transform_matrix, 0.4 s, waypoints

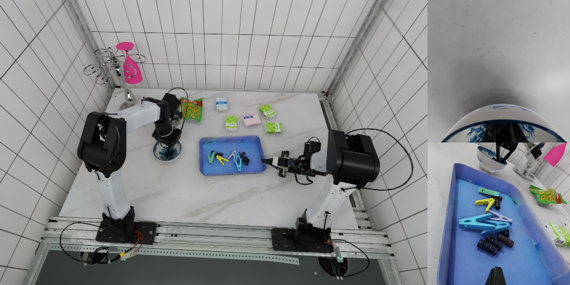R 285 -193 52, 26 95 -18, 88 -15 46, 0. L 353 196 52, 9 -2 -100, -31 -95 -1, 14. Camera -176 -15 833, 57 3 -82, 5 -100 -1
right matrix: -0.405 0.876 0.262 0.285 0.279 -0.155 0.948 -0.193 0.871 0.457 -0.181 0.052; gripper: 0.000
left matrix: 0.948 -0.305 0.091 0.353 -0.305 -0.952 -0.023 0.196 0.094 -0.006 -0.996 0.052; gripper: 0.014

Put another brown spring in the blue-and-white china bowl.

right matrix: -0.386 0.883 0.268 0.284 0.324 -0.142 0.935 -0.194 0.864 0.448 -0.231 0.040
left matrix: 0.948 -0.308 0.085 0.350 -0.306 -0.952 -0.026 0.191 0.089 -0.001 -0.996 0.084; gripper: 0.026
